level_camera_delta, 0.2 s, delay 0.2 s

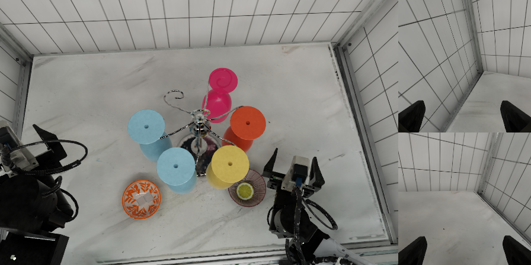R 258 632 149, 30 7 95, 94 -17 -28, 91. L -350 477 140, -65 13 75, 75 27 60, 92. Camera 802, 2 95 32, 100 -2 0

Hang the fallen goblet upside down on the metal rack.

R540498530493509494501 L500500500500500500501
